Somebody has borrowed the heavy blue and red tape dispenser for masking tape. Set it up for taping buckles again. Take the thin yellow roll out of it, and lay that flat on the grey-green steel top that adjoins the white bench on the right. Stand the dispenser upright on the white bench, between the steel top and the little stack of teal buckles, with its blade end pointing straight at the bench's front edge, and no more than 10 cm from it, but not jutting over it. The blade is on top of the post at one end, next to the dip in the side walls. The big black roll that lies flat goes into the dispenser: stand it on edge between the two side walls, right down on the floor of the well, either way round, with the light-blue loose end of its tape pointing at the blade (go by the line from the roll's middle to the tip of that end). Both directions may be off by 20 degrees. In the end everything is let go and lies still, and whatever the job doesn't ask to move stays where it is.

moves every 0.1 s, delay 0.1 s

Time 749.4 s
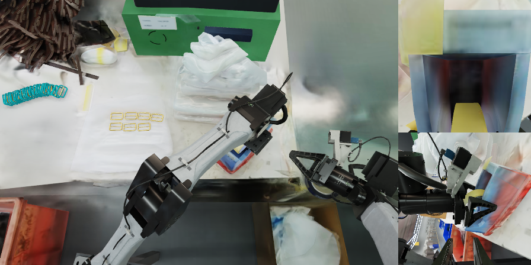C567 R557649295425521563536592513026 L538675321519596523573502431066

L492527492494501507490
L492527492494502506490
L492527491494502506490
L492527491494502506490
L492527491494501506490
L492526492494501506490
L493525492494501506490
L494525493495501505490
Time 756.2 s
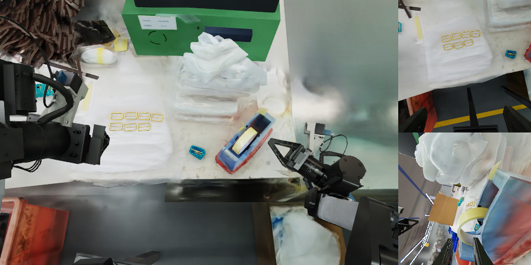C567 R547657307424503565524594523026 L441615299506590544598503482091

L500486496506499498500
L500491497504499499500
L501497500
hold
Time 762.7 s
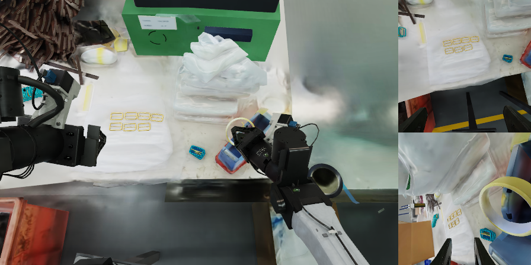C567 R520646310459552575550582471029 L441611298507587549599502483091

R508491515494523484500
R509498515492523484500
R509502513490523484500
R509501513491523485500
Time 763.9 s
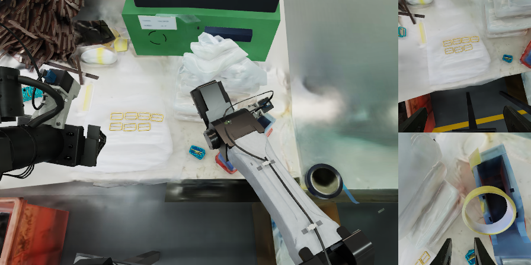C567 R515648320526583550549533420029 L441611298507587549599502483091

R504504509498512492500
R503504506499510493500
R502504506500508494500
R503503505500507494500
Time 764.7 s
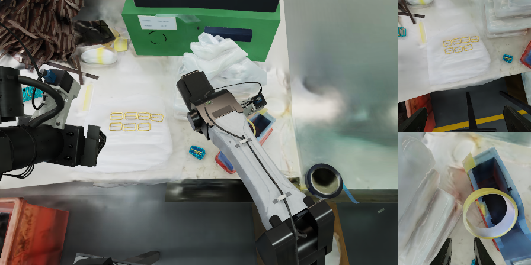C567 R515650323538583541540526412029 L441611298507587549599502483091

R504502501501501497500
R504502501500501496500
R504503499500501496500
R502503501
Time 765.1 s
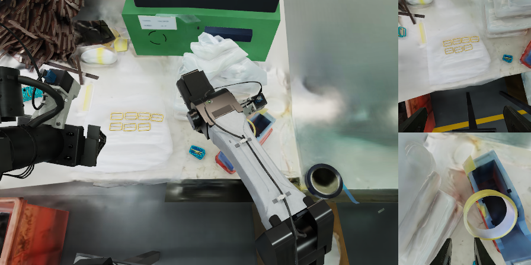C567 R515650323540582542539526412029 L441611298507587549599502483091

hold
R501501499
R501502499
R500502499
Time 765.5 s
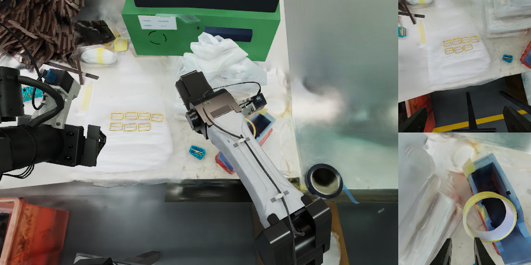C567 R515650324542581542539525412029 L441611298507587549599502483091

R500502499
R500502499
R500502499
R500502499
R500502499
R500502499
R500502499
R500502499
R500502499
R500502499
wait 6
R501502501
R502503501499500501500
R504507504499499502500
R505511507500499504500
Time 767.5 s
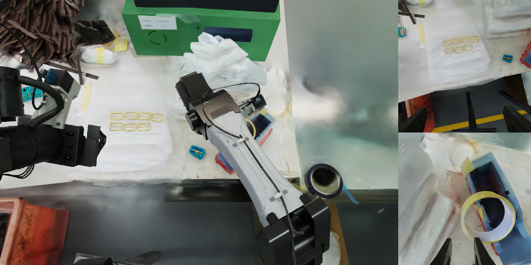C567 R516651323542581541540524411029 L441611298507587549599502483091

R506513508500498504500
R509511509500498503500
R512507510
R512506511
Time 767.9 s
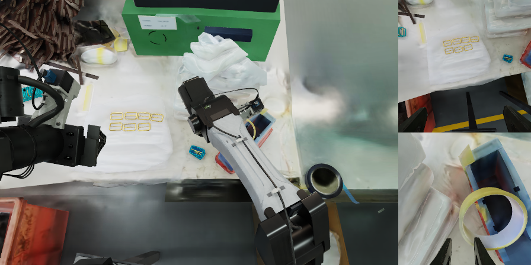C567 R516657324540582541540525412029 L441611298507587549599502483091

R511506510
R510506510
R510506509
R509505508
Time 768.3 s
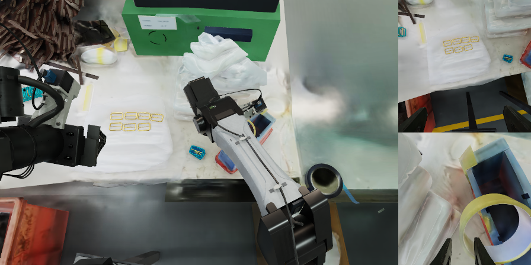C567 R518660326539582542540526412029 L441611298507587549599502483091

R507504506
R506502505
R506500505
R506499505
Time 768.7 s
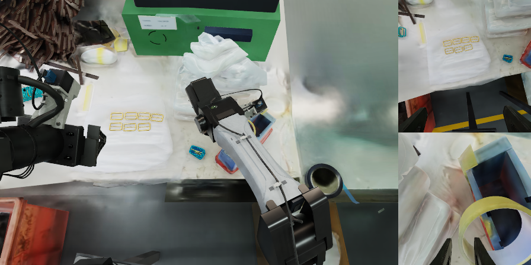C567 R518661327539582542540525412029 L441611298507587549599502483091

R506499505500500501472
R505499504500500501472
R502499503500500501491
R499499501500500501494
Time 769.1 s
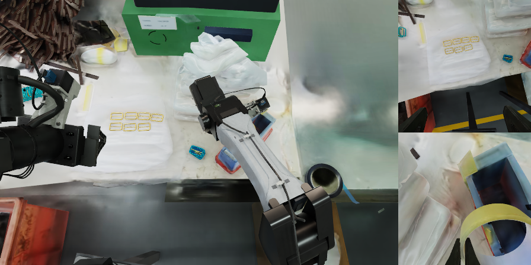C567 R520661328539582541540525412007 L441611298507587549599502483091

R498499501500500501494
R498499501500500501494
R498499501
R499499501
R499496501
R498494501
R498487501
R499480501
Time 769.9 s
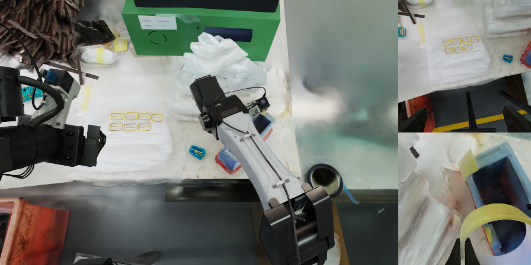C567 R520661328538583541540525412007 L441611298507587549599502483091

R500471501
R500464500504501500494
R500461498504501500494
R500459497504501500494
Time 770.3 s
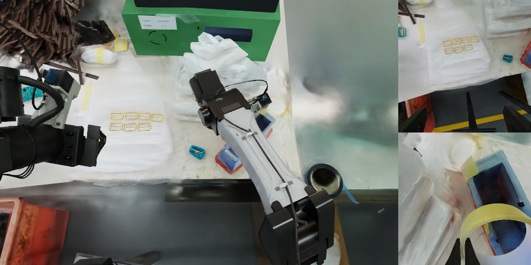C567 R520656327538584539540523411007 L441611298507587549599502483091

R499462498505501500494
R498467499506501501494
R499475499506501500494
R499479499505501500494
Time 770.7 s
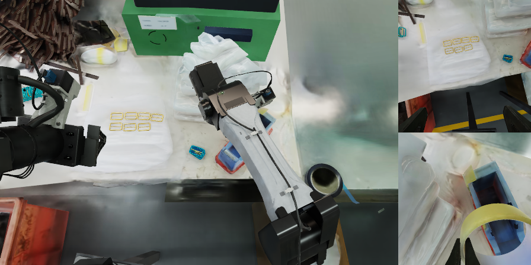C567 R520649326538584538541522411007 L441611298507587549599502483091

R500480499505501500494
R500480500506501500494
R499481499505501500494
R500481499505501500494
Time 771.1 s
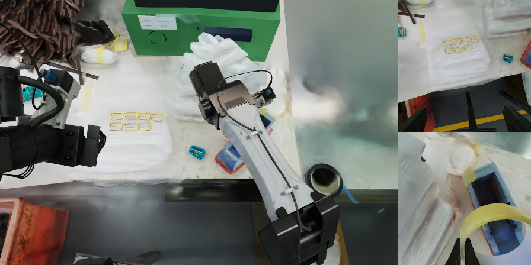C567 R520649326538584538541522411007 L441611298507587549599502483091

R501481500505501500494
R501482500505501500494
R500484500504500500494
R500488500503500500494
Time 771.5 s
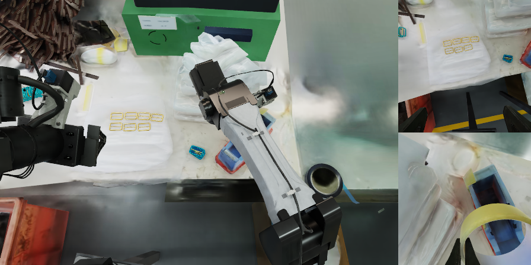C567 R520647326538583540540524411007 L441611298507587549599502483091

R499495499
hold
R499503499
R499503499
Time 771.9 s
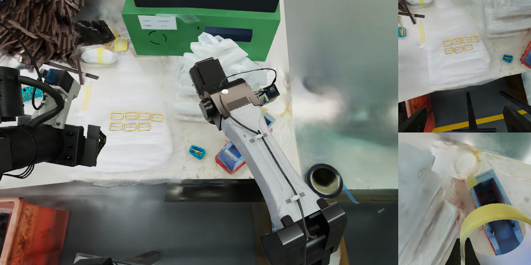C567 R520644326539582542540526412007 L441611298507587549599502483091

R500503500
R500503500
R500503500
R500503500
R500502500
R500502500
R500502500
R500502500
R500502500
R500502500
R499502500
R505502499
R511502499498499501494
R525503497496498502494
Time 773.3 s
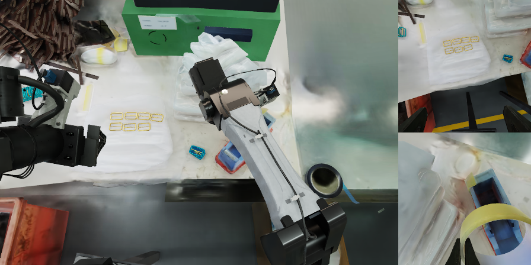C567 R520644325539582541540525412007 L441611298507587549599502483091

R537502494495496503494
R536499495496497503494
R537498494495496503494
R536501493494494503494
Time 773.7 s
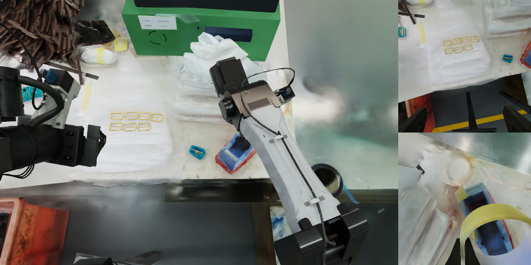C567 R530644324537584539540524411007 L441611298507587549599502483091

R540505492493493504494
R545505492493493504494
R544505492493493504494
R541505491493492504494
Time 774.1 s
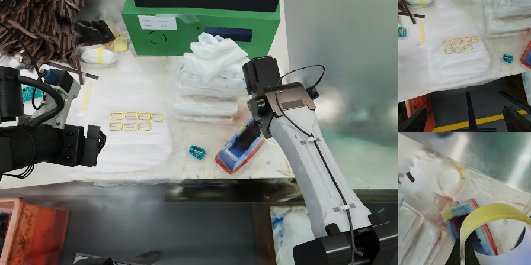C567 R543645322533588535541520411007 L441611298507587549599502483091

R540506492493492504494
R541506491493492505494
R541506492494492505494
R541507491494492505494
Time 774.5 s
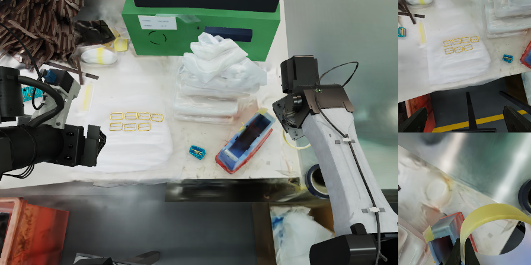C567 R558646320529591530544516411007 L441611298507587549599502483091

R540508491494492505494
R538508491494492505494
R538512491494492505494
R538516492494491505494
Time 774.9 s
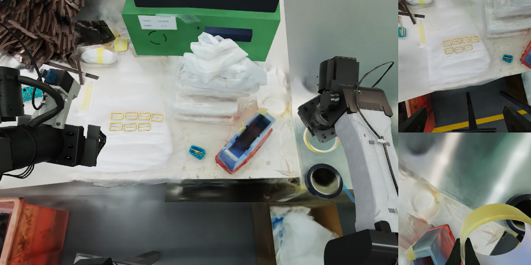C567 R572647318525593527546513412007 L441611298507587549599502483091

R536519494494491505494
R536525495493492505494
R535530497492492506494
R535531498493492506494
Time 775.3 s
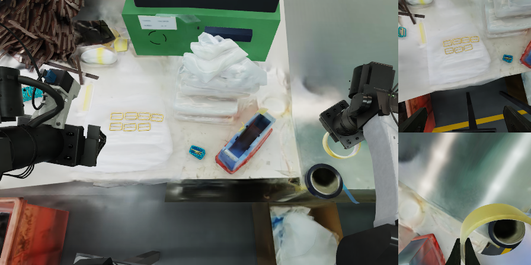C567 R585650314521595523550510414007 L441611298507587549599502483091

R537528498494492506494
R537526498495492506494
R537526499495493506494
R535530498494493506494
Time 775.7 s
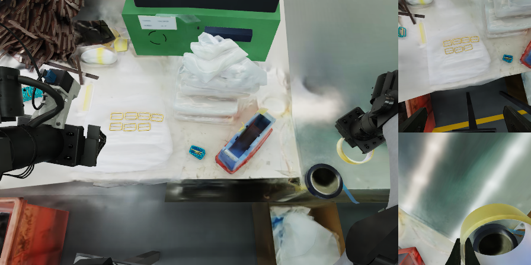C567 R598656313517597518553507415007 L441611298507587549599502483091

R534533498494493506494
R528530498495493506494
R520531499496494505494
R514530500498494505494
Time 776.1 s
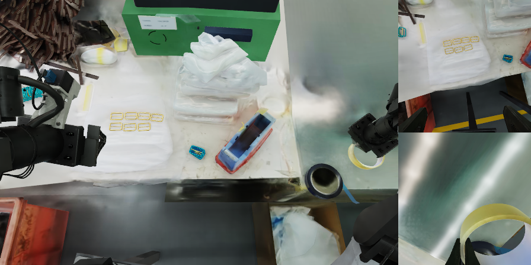C567 R609664311513598512556503417007 L441611298507587549599502483091

R510529501498495505494
R509525502499497505494
R507524502499498504494
R505521503500498504494
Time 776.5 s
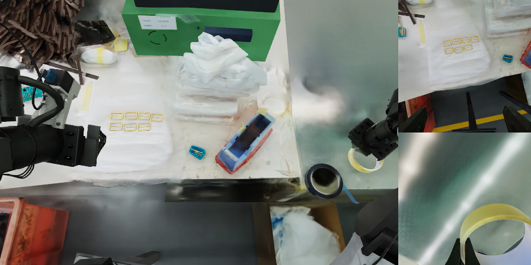C567 R611670310510599509559501419007 L441611298507587549599502483091

R504520503501498503494
R503521501500499504494
R502523499499499504494
R500524496498499505494
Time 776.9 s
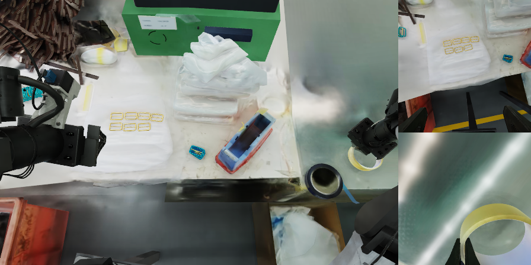C567 R612671312511599511560502420007 L441611298507587549599502483091

R500526496498499505494
R499528494497500505494
R499527493497500506494
R499526492497500506494
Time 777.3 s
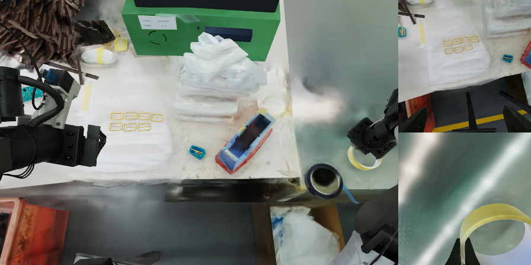C567 R613672312512599512560503420007 L441611298507587549599502483091

R499523493497500505494
R499522493497500505494
R499521493497500505494
R499521493497500505494
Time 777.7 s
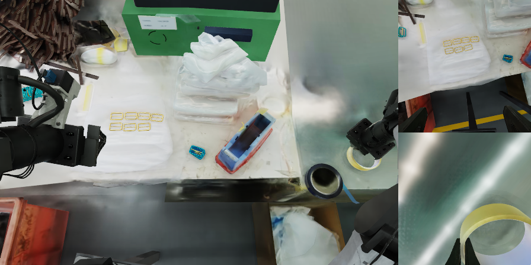C567 R613673312512599512560502420007 L441611298507587549599502483091

R499519494497500505494
R499512496499500503494
R499504499
hold
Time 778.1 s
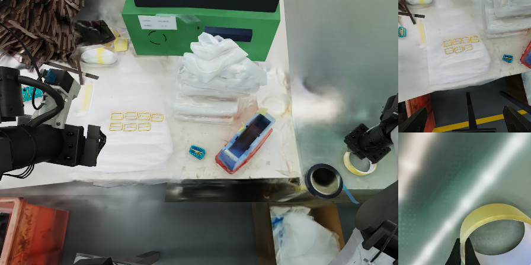C567 R613679310508599509560502420007 L441611298507587549599502483091

R499498501
R499498501
R499498501
R499498501
R499498501
R499498501500500500524
R499498501500500500524
R500498500500500500516
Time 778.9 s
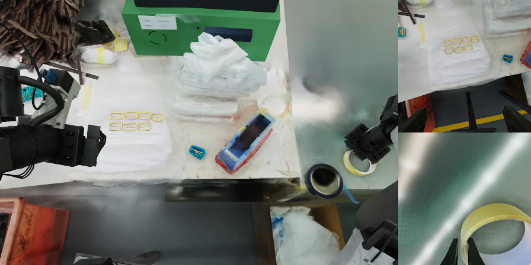C567 R613679311507599509560503420022 L441611298507587549599502483091

R501498500
hold
R501498500
R501494500
R501489500
R498478501
R496466504
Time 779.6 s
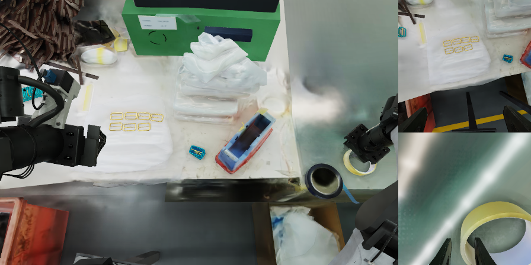C567 R612679310506600508560503420030 L441611298507587549599502483091

R487453509504499498500
R477445511505498497500
R462438513506498496500
R451433516507497495500
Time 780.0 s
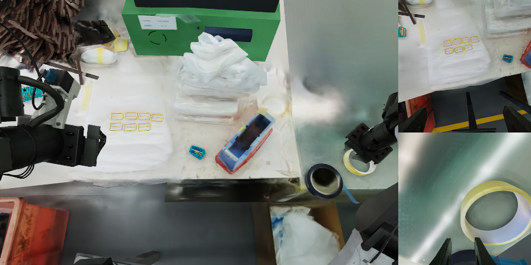C567 R607671308503600503561501421030 L441611298507587549599502483091

R445435515507498495500
R445440512507499495500
R452453509506501495540
R457463508505502495540
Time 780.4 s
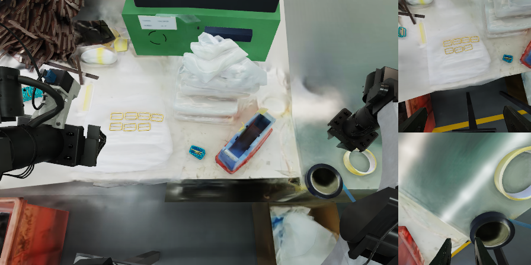C567 R588657311503600505566501425040 L441611298507587549599502483091

R461469506505502496540
R461474505505502496524
R460476505505502496512
R458479502504501496500
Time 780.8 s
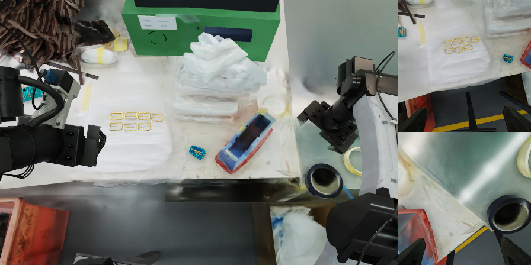C567 R574653314504600505568501426091 L441611298507587549599502483091

R471483500503502497500
R471485499503502497500
R468486498502502497500
R461487498502501497500
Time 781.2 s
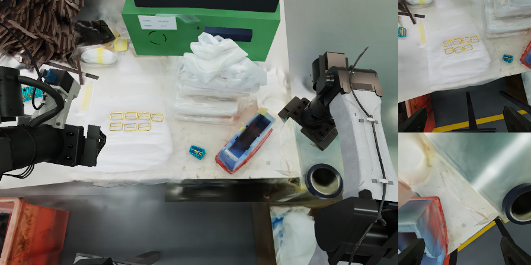C567 R562651315505600506569501427092 L441611298507587549599502483091

R468487498503501497500
R469488500503501497500
R468490499503502497500
R465491500503501497500
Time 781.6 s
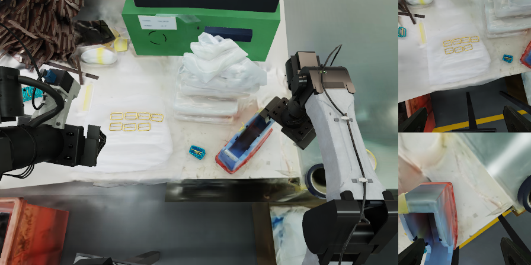C567 R550651315505600505570500429092 L441611298507587549599502483091

R470491501503501497500
R475492502503502497500
R480494503502502497500
R481495505503502497500
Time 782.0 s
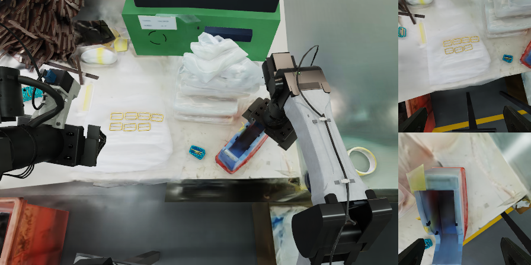C567 R540651315506600506572500430092 L441611298507587549599502483091

R481498505502501497500
R484501505501502497500
R488502505501502497500
R490501504501502497500
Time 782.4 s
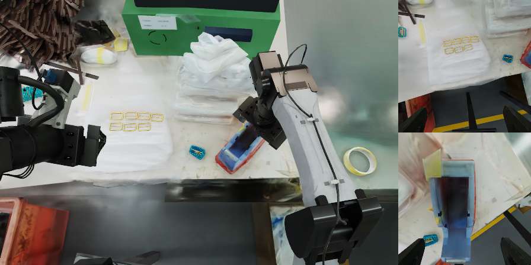C567 R534650315506600507572500430092 L441611298507587549599502483091

R491501504501501497500
R490500505
R489501504
R492501504
